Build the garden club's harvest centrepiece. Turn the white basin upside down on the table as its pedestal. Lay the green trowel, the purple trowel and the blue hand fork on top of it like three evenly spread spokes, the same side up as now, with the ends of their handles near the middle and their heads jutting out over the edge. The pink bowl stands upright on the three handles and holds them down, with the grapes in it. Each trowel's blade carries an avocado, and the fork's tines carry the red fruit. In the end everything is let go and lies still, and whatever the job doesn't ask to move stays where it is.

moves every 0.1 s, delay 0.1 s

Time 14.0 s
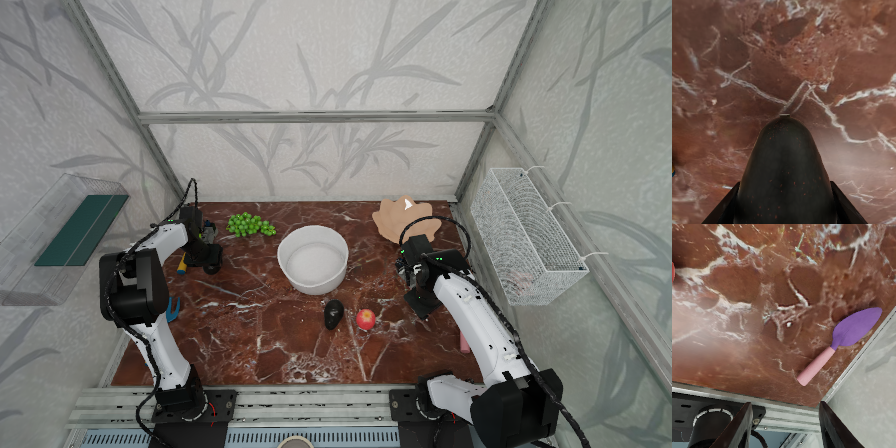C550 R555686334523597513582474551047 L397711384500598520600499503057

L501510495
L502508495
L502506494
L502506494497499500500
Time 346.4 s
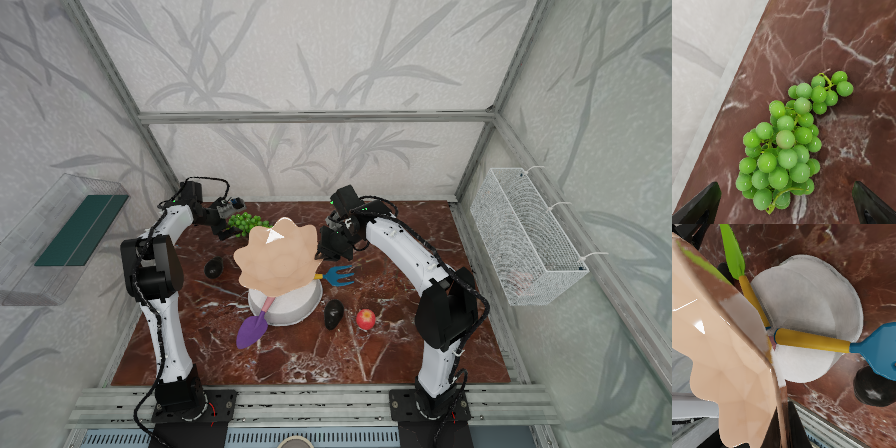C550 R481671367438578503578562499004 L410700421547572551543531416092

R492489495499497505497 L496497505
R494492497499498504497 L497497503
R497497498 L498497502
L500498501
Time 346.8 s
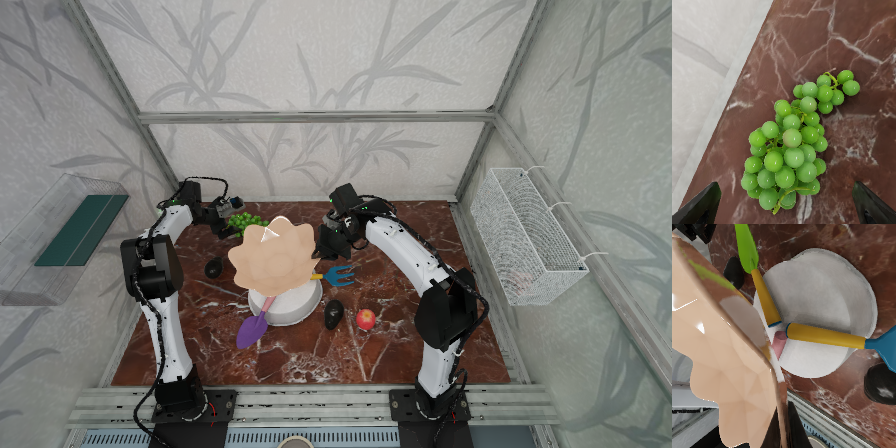C550 R479668365435576501576565500004 L409700422547572552544532416092

hold
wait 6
L499495499499497499500
L498490498498492498500
L497481496497486496500
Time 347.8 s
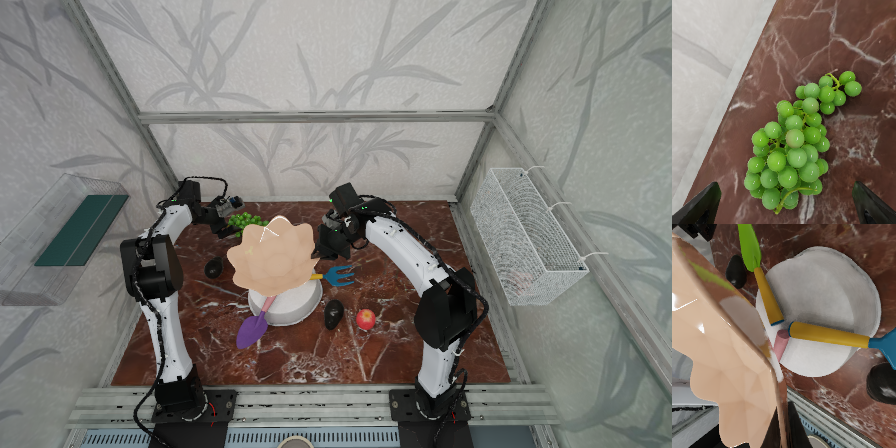C550 R479668365434575500575566500004 L409699422547571553544532416092

L495472495496480495500
R508499500500501499497 L495463491495475495500
R515498500500502499497 L495454490496472495500
R526495499500504499497 L500452487496471495493
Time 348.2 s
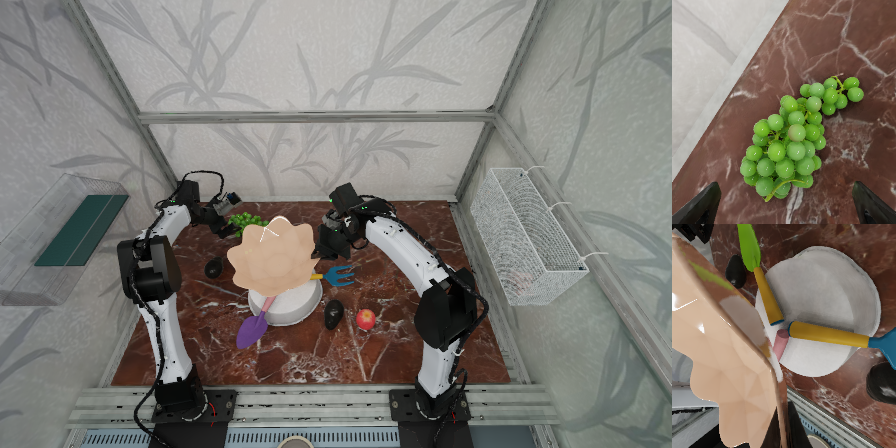C550 R479668365434575500575566500004 L408696421542572555559524423092

R535492498500505499497 L504456484494470495493
R544489496501506498497 L508464480492470495491
R547487492501505499497 L510471475490470495495
R547488489501505499497 L513478468488469494491
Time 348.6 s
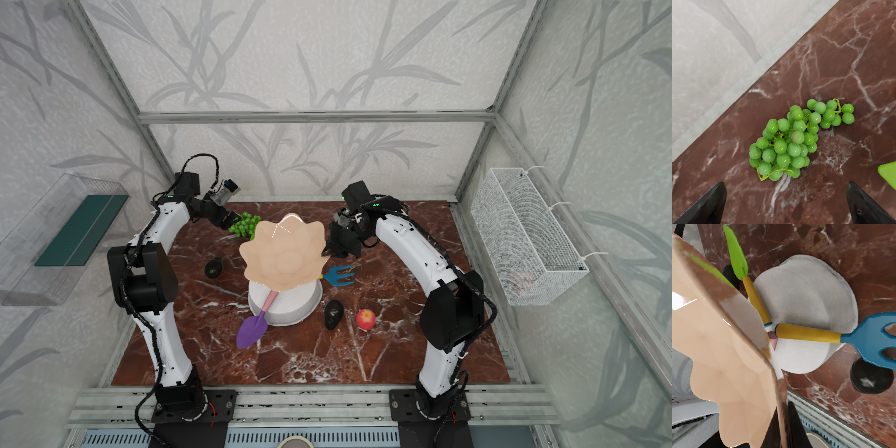C550 R488667367435576503576565495004 L412684418533573561577517438082

R547491488500505499497 L514481464487469494494
R545495488499505499497 L515484461488469494491
R544496488499504499497 L516486459488469494494
R543499488499504500497 L516490457489469495491
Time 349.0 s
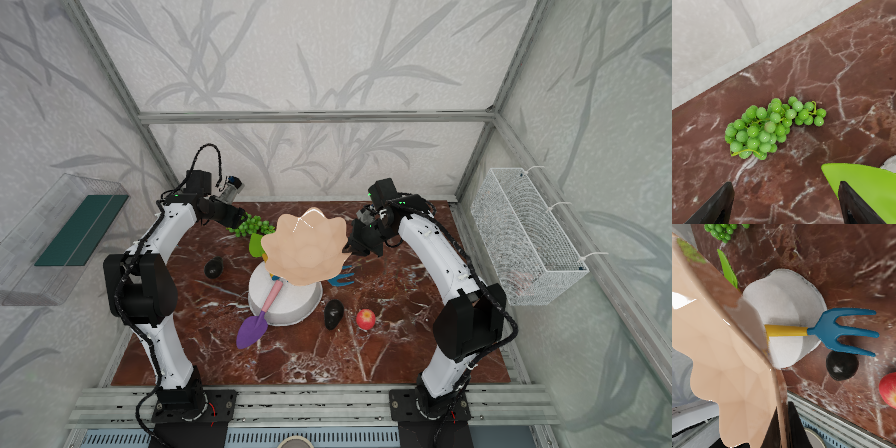C550 R502664367437577509576564489004 L421679410524578558590505457071

R543500488499505501497 L516492457490469495494
R543502487499505501497 L515496457491469495491
R542503488500505502497 L514498457492469495494
R540504489500505502497 L513500458494468495491
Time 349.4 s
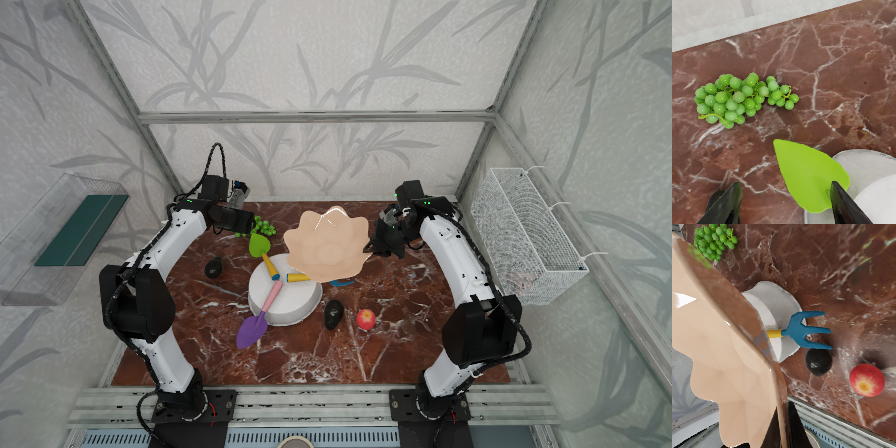C550 R517664368439578514576563483004 L431677399517582554597494478060

R539506490500505502497 L513501458495468495494
R536508490500504503497 L512503460496467496495
R535509490500504503497 L511505461497466496500
R527508489500503503497 L508508465498466496500
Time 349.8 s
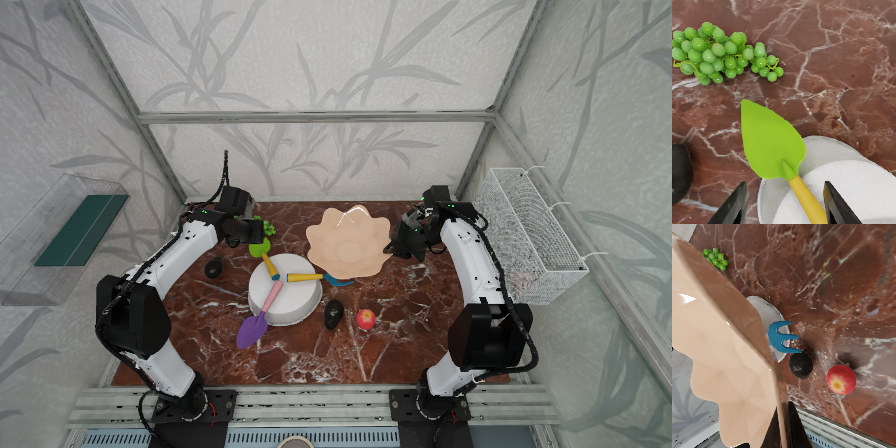C550 R531666369440577520574563476004 L440679388510585551599487502052

R519505489500502503497 L504509468499468497500
R511502489500500503497 L498507475500472498500
R504500489500499503497 L495505480502474499500
R501500488500499503497 L492504484502477500500
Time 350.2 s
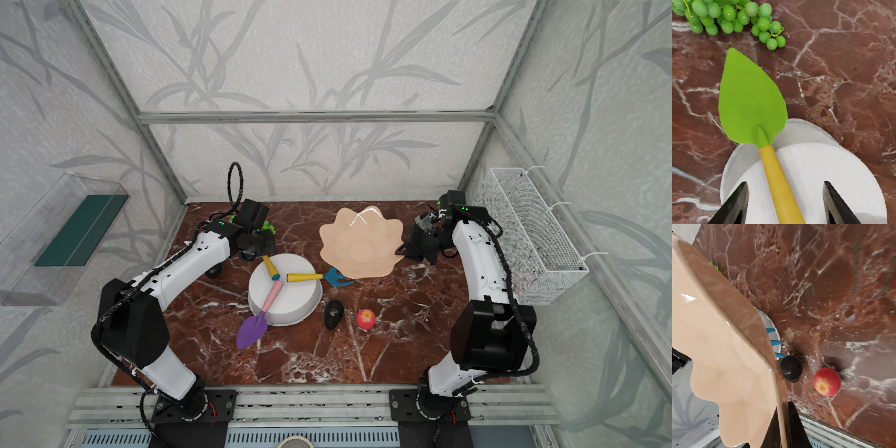C550 R538668369440577523572564474004 L447683381504587549595482526052

R498500488499499503497 L492503486503480501500
R498500488499499503497 L492501488503483501500
R498499489499499503497 L491501489503485502500
R498499489499500503497 L491500491503486502500
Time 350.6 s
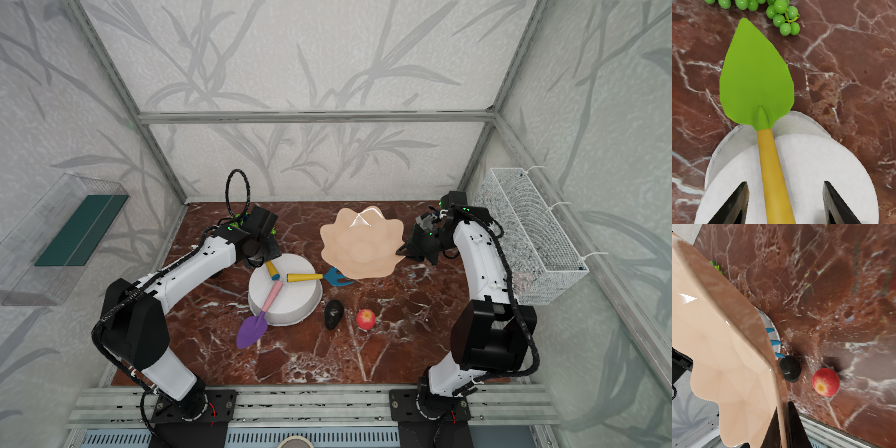C550 R538668369440576523572564475004 L449686378499588548590479539052

R499499490 L490501492504486503500
R499499493 L490502492503487503500
R499500497 L490503492503488503500
L489501494503491504500
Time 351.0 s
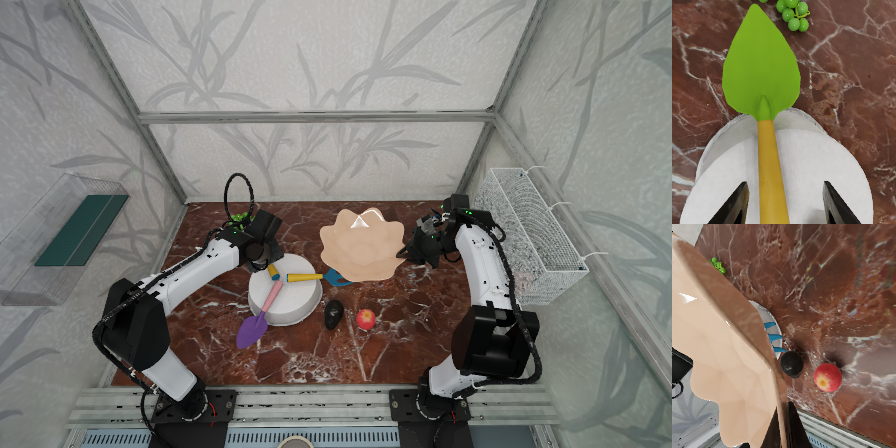C550 R538667367438575523571566475004 L450687377497587548585477547052

L488500495503493504500
L488499496503494505500
L488498496503495505500
L488498496503496505500
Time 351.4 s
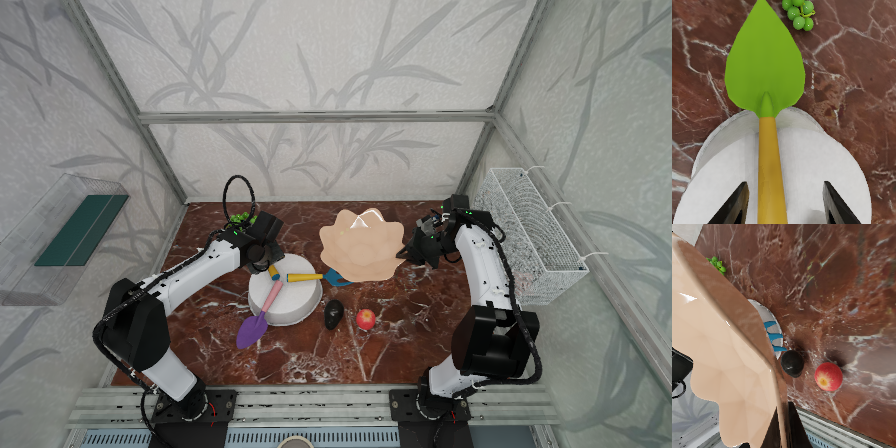C550 R538668366438575523571566475004 L450687376496587548583476550052

L489498496502496505500
L490497497502497505500
L493494499503497503500
L494496498502498502500
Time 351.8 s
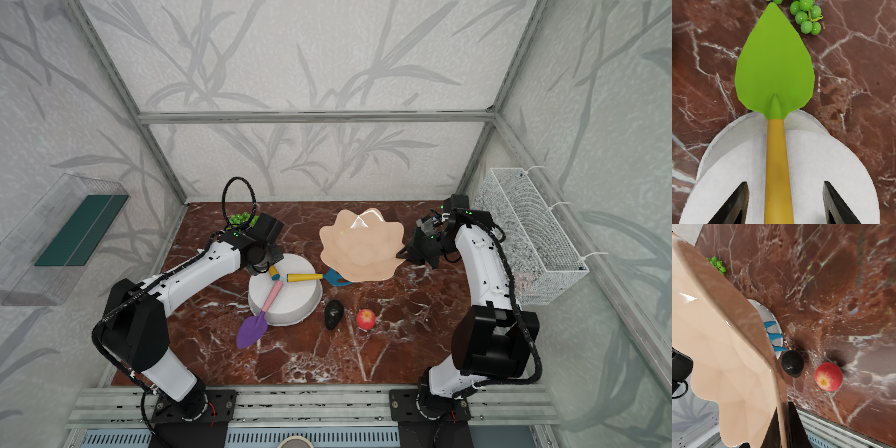C550 R538668366438575523571566475004 L448688376492587549583478552052

L496498498
L499501499
L500502499
L500502499
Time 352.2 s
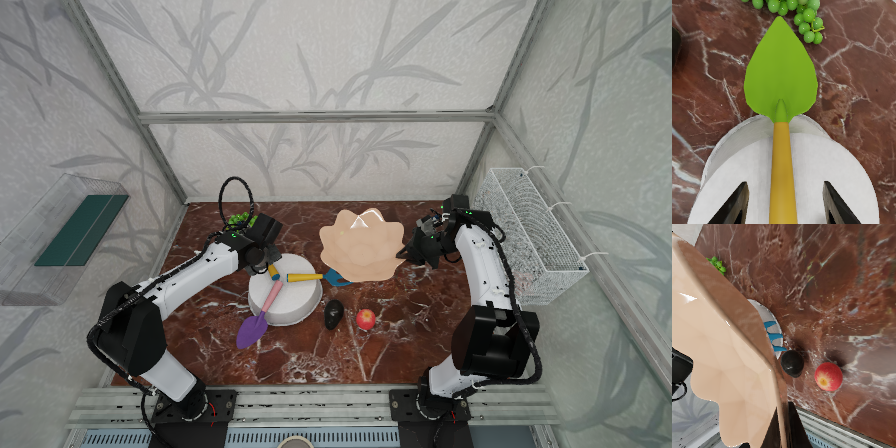C550 R538668366438575523571566475004 L447686376490585551582478553052

L501502499
L501502499
L501502499
L501502499
L501502500
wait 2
L501506501498500502500
L501510502498500503500
L501516504497500505493
L500517507497500506493
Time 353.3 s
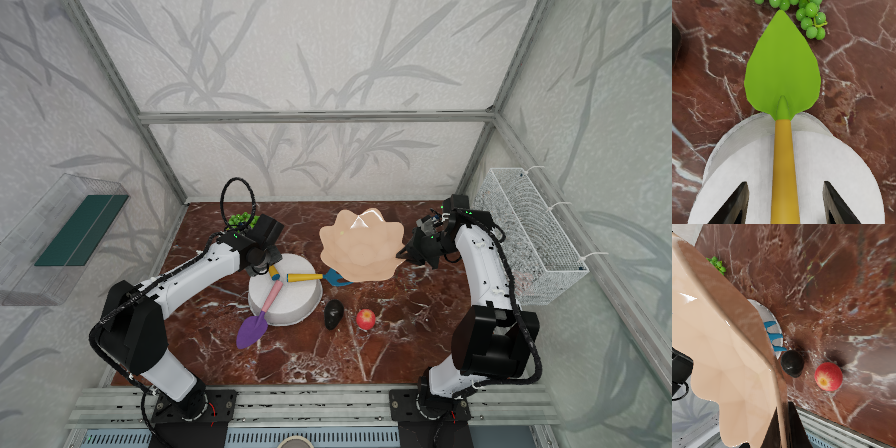C550 R538668366438575522571566475004 L447688375489586549583480553050

L499512507498499505500
L499508508500499503500
L500504509
L500504510502500502500
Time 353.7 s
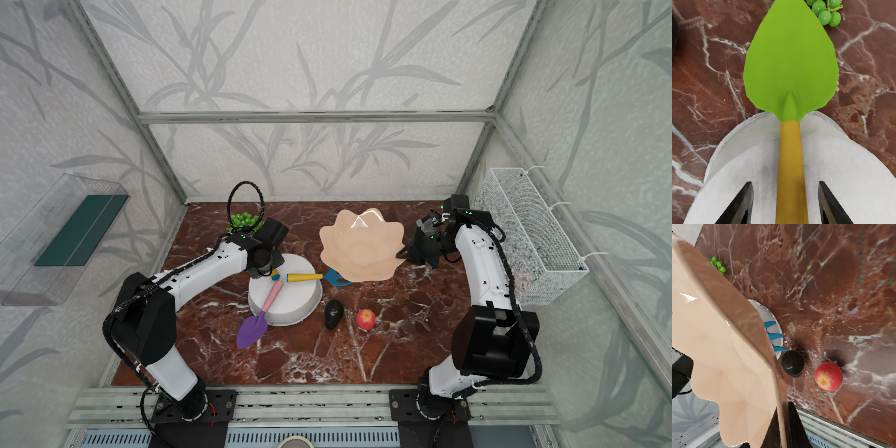C550 R538668366438575522571566474004 L447694375486588546583486554045

L500506510
L500507510
L499508509
L499508509
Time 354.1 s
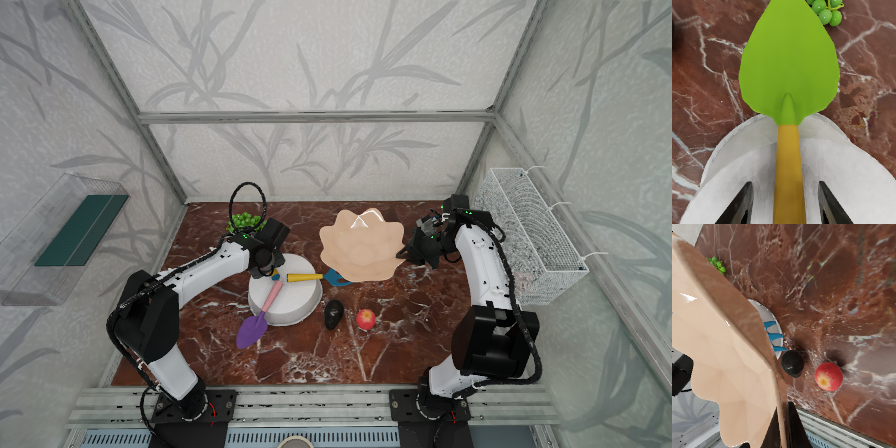C550 R538668366438575522571566474004 L447695376485588546583486554045

L498508507
L497507506
L497506505
L497505504
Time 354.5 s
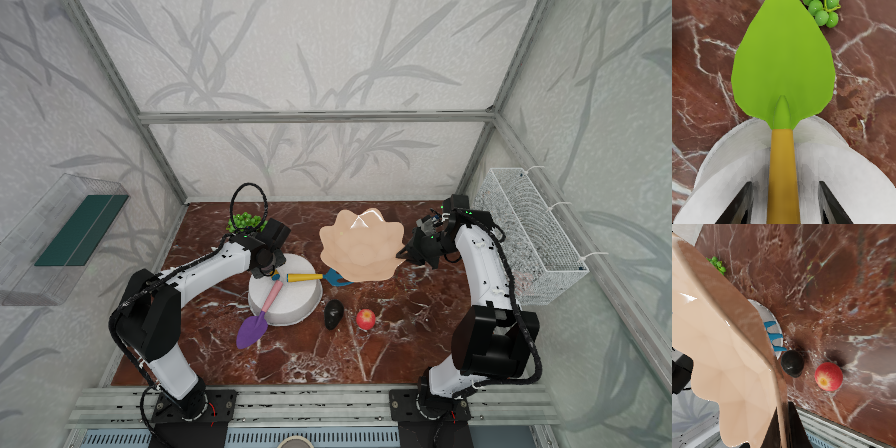C550 R538668366438575522571566474004 L448696377486587547583485554045

L497505504
L496505504
L497505503
L498503502
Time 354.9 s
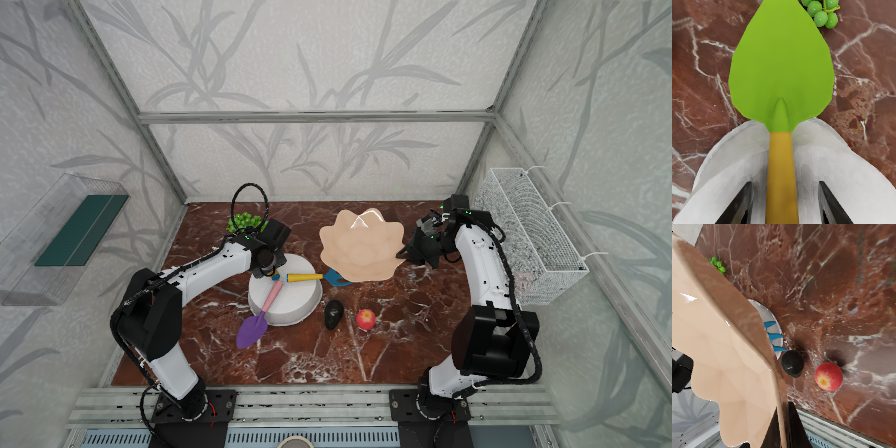C550 R538668366438575522571566474004 L448697378485587547583485553045

L498503500
L498503500
L499503499
L499503499
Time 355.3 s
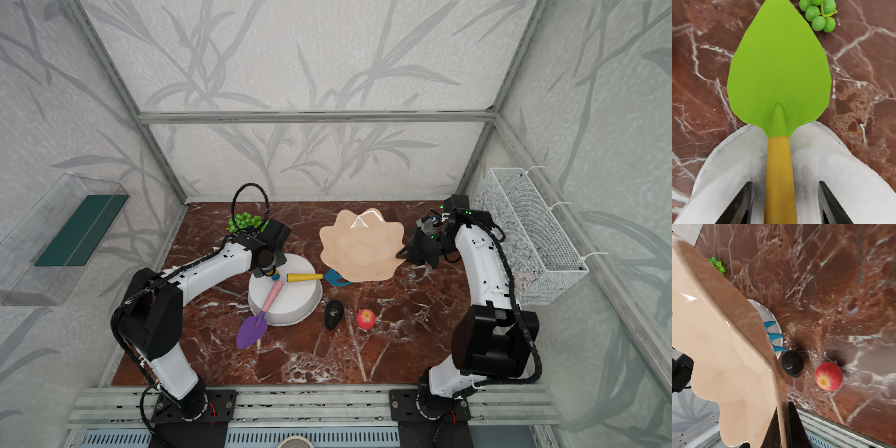C550 R538668366438575522571566474004 L448697378485586548584486553045

L499503498
L499502498
L499502498
L499502498
L499502498
L499502498
L499502498499500500465
L500502498499500500465
L501501498499500500481
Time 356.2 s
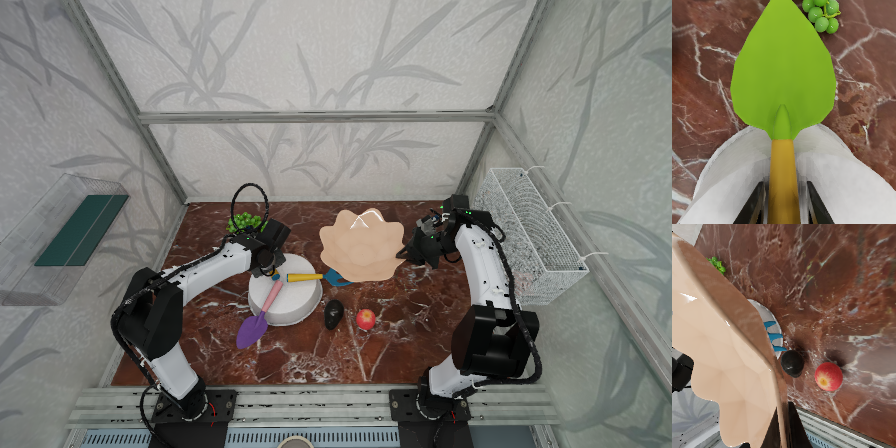C550 R538668366438575522571566474004 L447697378484586548584486553025

L503500499499500499490
L503500499499500499490
L502500499499500500490
L502493499
L502486499
L501474499
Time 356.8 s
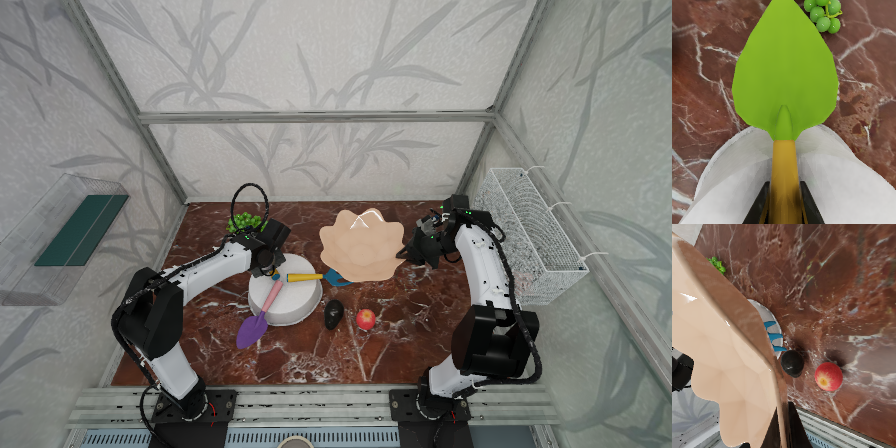C550 R538668366438575522571566474004 L447697378483587547584487553020

L501462500
L503455504502499500490
L504453507502497501490
L503469507500495505490
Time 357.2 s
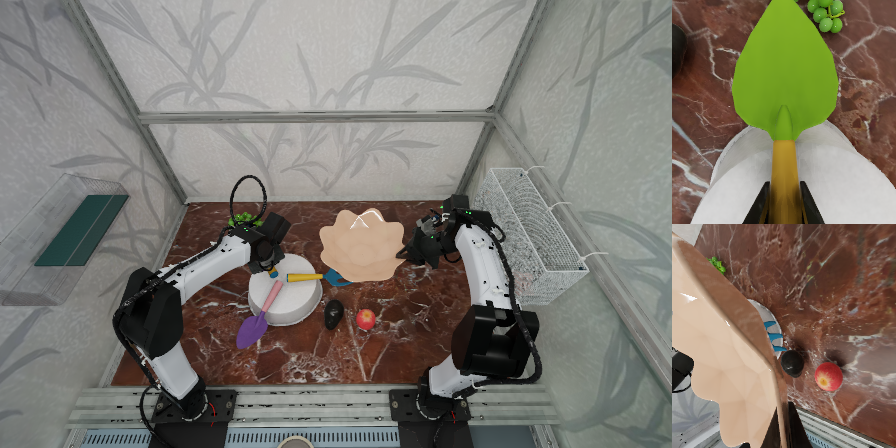C550 R538668366438575522571566474004 L447691378482588543584491554020

L502485505498494508490
L499494502498494508490
L497494501500495507490
L496489504503496505490
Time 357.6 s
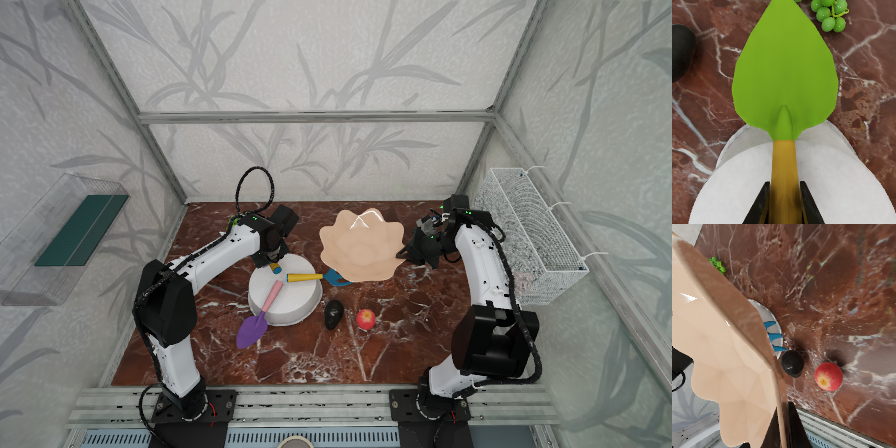C550 R538668366438575522571566474004 L448691378475590536582500558020

L498486507505496504490
L500488509506497504490
L501488509506497504490
L501486508507498503490
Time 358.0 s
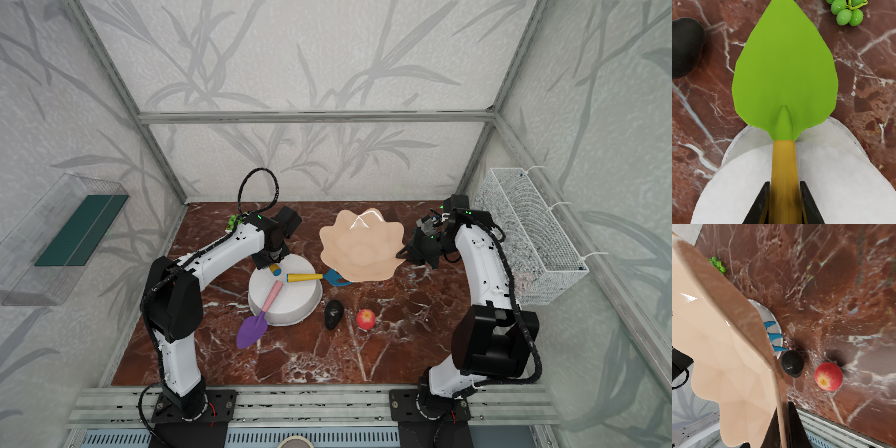C550 R538668366438575522571566474004 L448693378471590532580504560020

L500483509508499502490
L500481509508499501490
L500481509508499501490
L500481509508499501490
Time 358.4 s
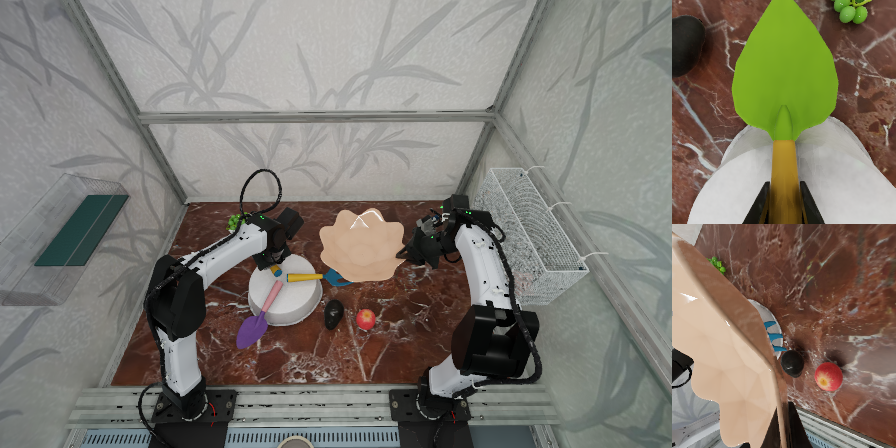C550 R538668366438575522571566474004 L448694378470590532579506560020

L501483508507499500490
L501486505505500500490
L500490503504500499490
L500492501
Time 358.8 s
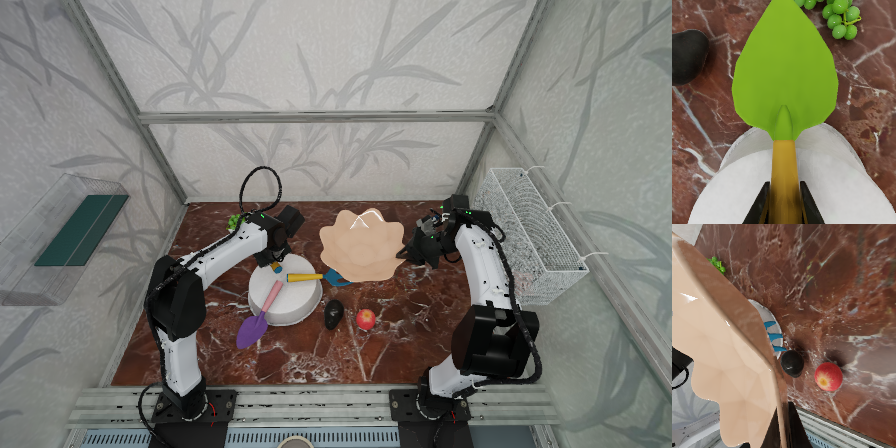C550 R538668366438575522571566474004 L448691380468588535579504561020

L500493500
L500495500
hold
hold
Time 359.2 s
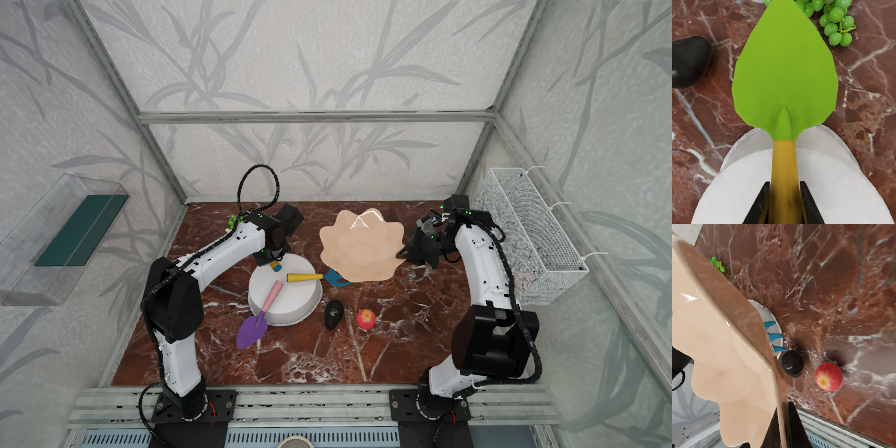C550 R538668366438575522571566474004 L448689380469587537579502561020

L500503500
L500503500
L500503500
L500503499
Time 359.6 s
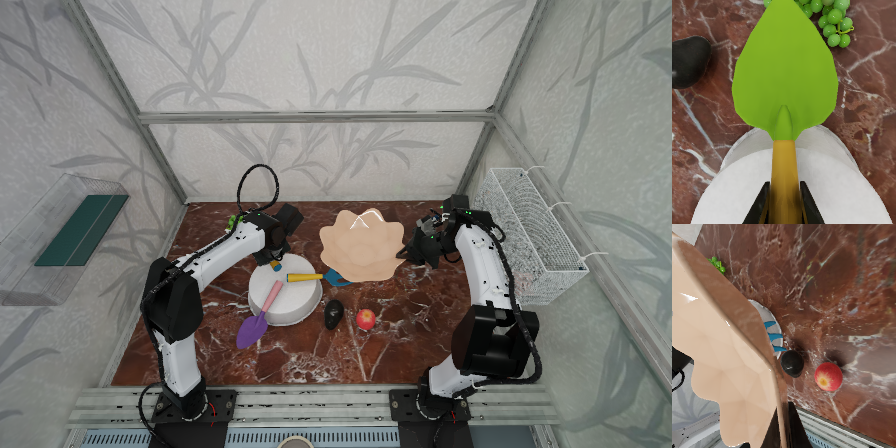C550 R538668366438575522571566474004 L448688380469587538579502561020

L500503499
L499503499
L500502499
L500502499
hold
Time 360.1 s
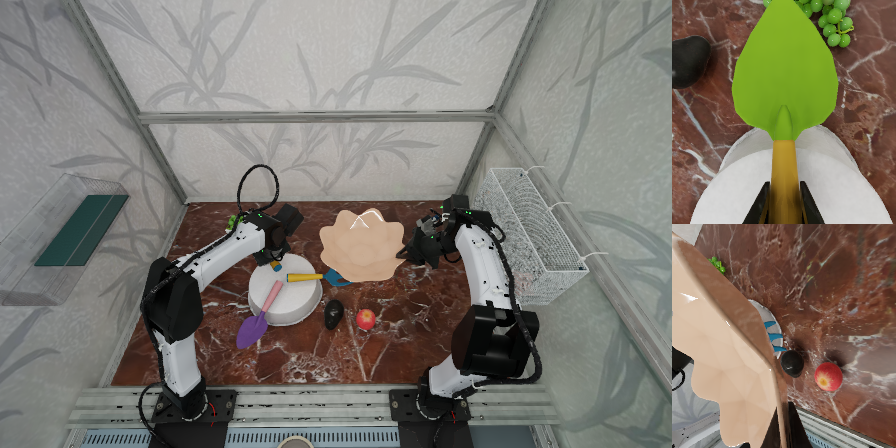C550 R538668366438575522571566474004 L448689380469587538579502561020

hold
L500507499498500501490
L500512499498500502490
L500516500497500503490
L501518500497500503490
L502519501498500503490
L501520501497500503490
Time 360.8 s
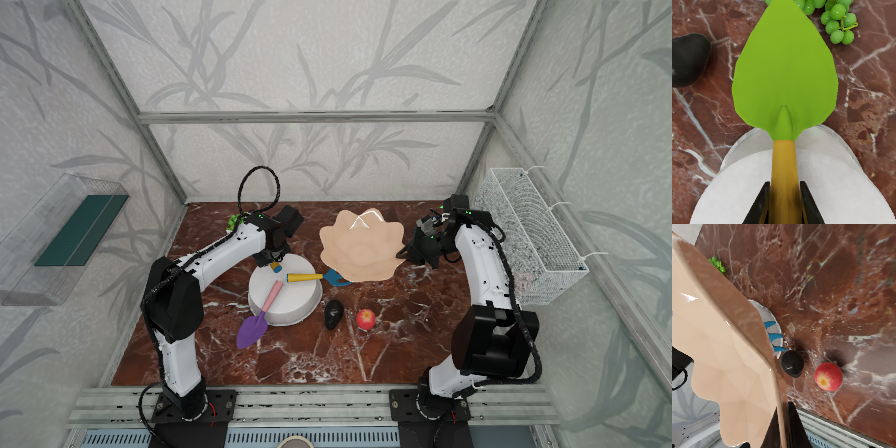C550 R538668366438575522571566474004 L448690380468587537579503561020

L501520501498500503490
L501519502498500503490
L501519501498500503490
L501516501499500503490
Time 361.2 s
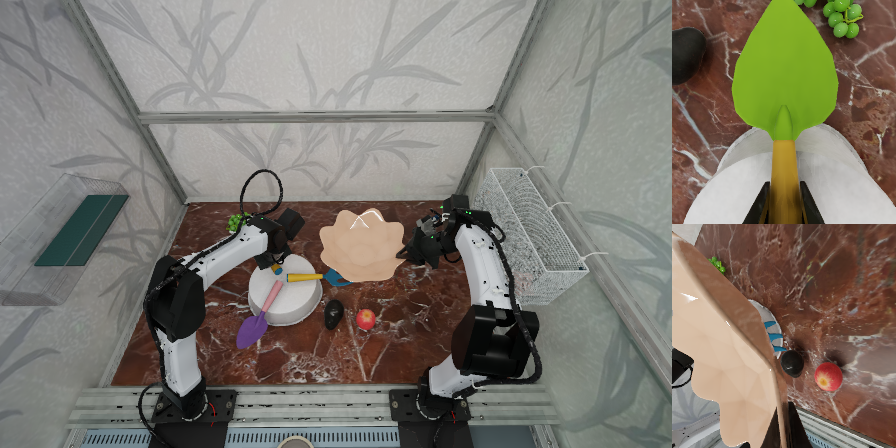C550 R538668366438575522571566474004 L448694380468588536579504561020

L501513501
L500511501
L500509502
L499509501
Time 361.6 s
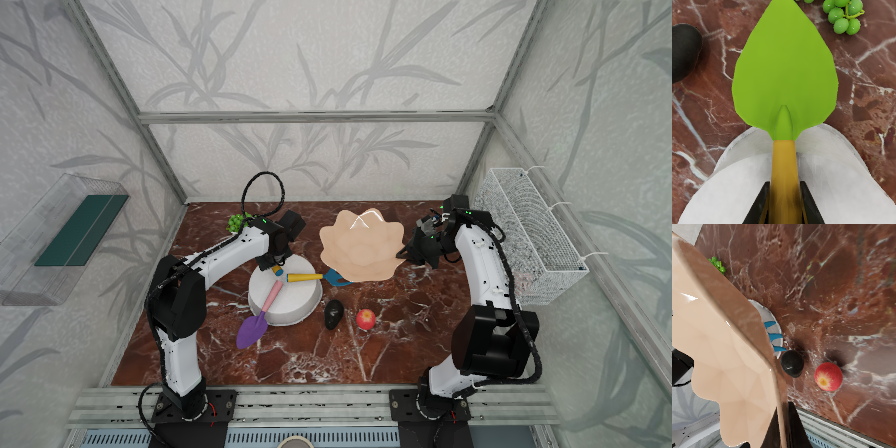C550 R538668366438575522571566474004 L448695380468588536579504561020

L499509501498500503490
L499508500
L500506500
hold
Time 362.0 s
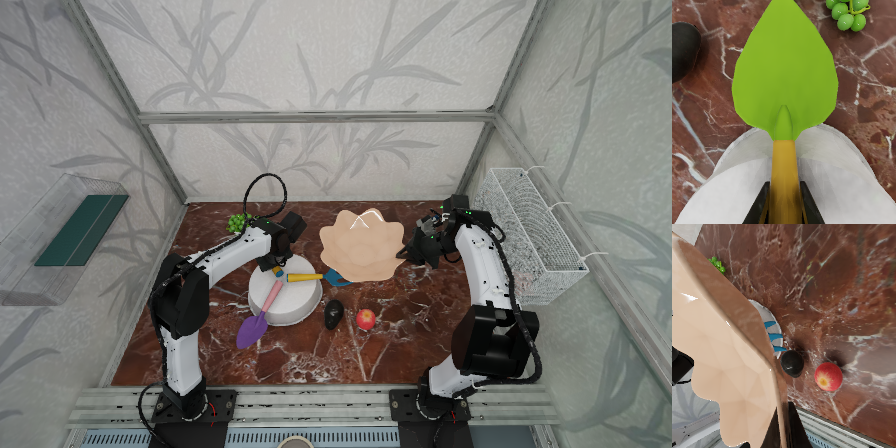C550 R538668366438575522571566474004 L448697380466587535579506561020

hold
hold
hold
L500499500500500500536
L500499500500500500536
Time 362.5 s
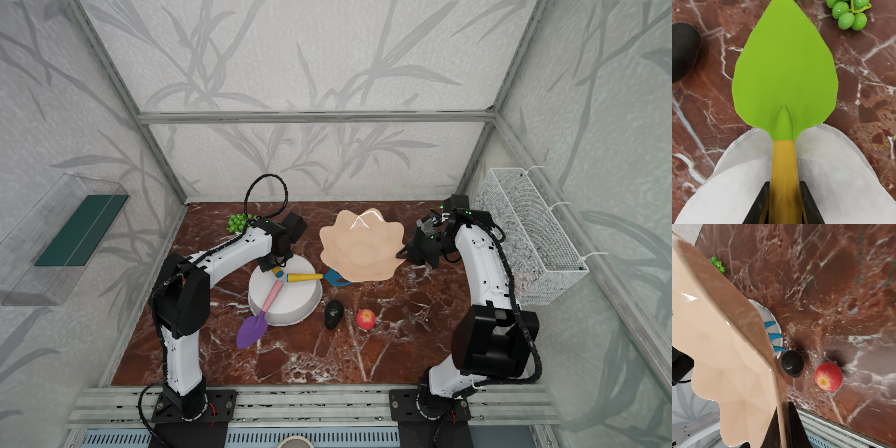C550 R538668366438575522571566474004 L448698380466587535579507561026

L500499500500500499524
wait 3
L501493500
L502487499
L502475499
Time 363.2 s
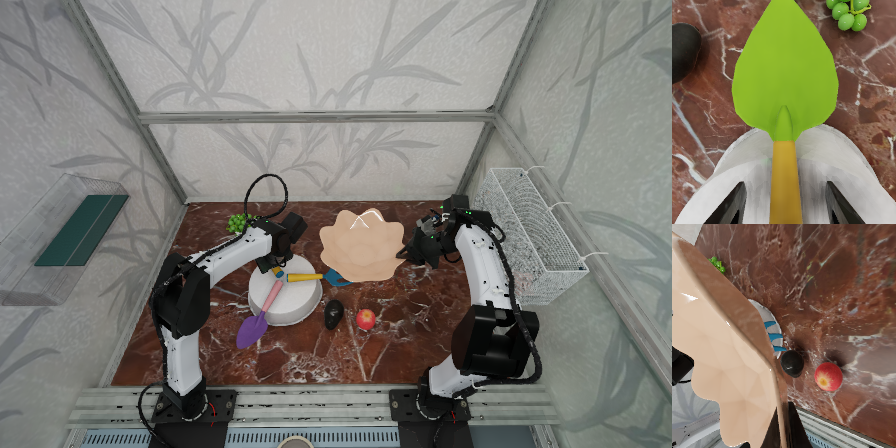C550 R538668366438575522571566474004 L448697380466587535579507561055

L502467498500502499500
L498463501499506500500
L494462503499511500500
L487466511499518501500
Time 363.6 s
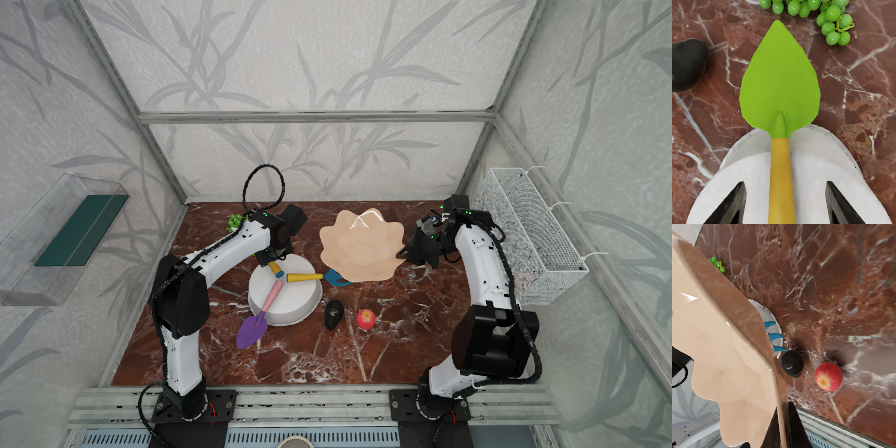C550 R538668366438575522571566474004 L449689382467587537580506559055

L481468517499522500500
L476471526499525500509
L478473532501527499509
L481476536503529498510
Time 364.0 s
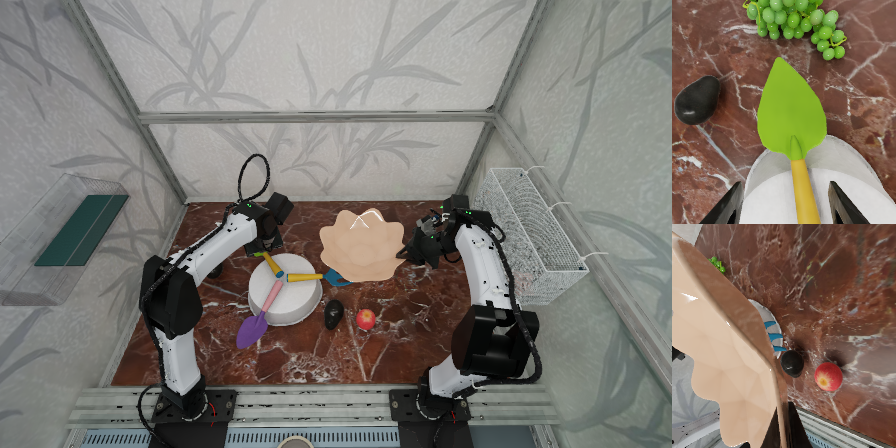C550 R538668366438575522571566474004 L441684386469587538589512545061

L484476537504530497505
R495495500499498500497 L484476539506530497507
R489490500498497501497 L484475540508530497505
R479486500497496501497 L484477541510531498508
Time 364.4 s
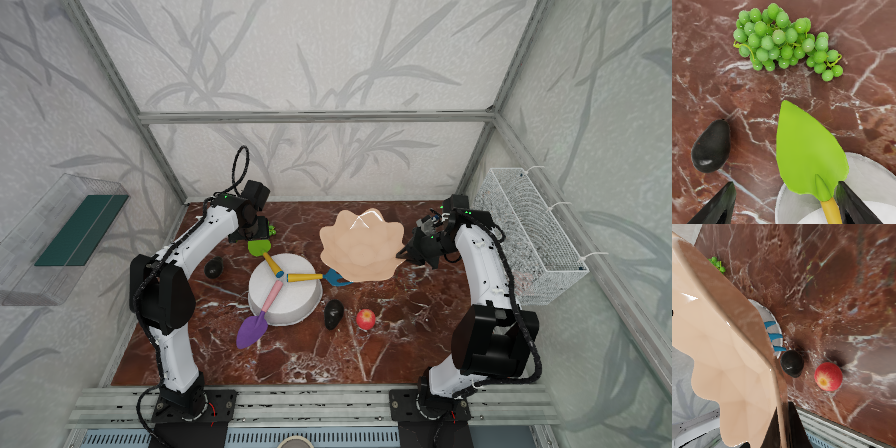C550 R538668367438575522571566474004 L432683395478588541596513523071

R469481499498494502497 L484479542511531498505
R461483498498494501497 L484481543512532499508
R459487498498494501497 L484483545512532499505
R459491500498495501497 L485488545513533500508
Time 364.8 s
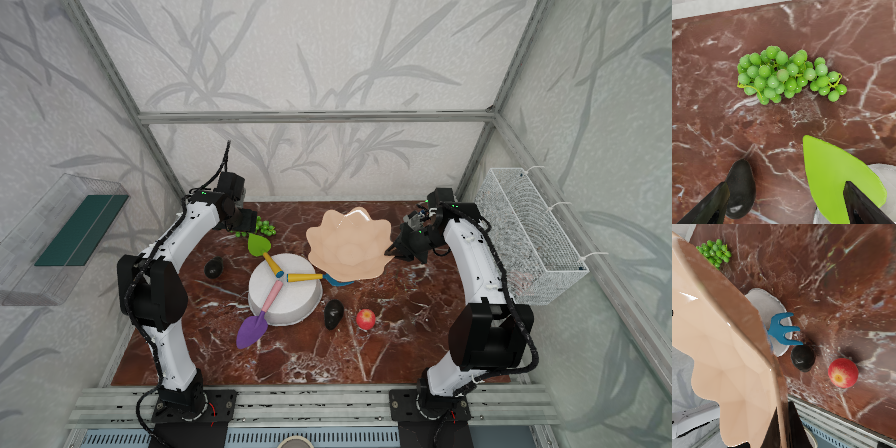C550 R528665366436575515572566478004 L422680403489587549599513500081

R460492503500496500497 L486493545513533500505
R460492505501497500497 L487498541514534501507
R459491507503497500497 L489497540515534501505
R459492508503497501497 L491498537516534501505
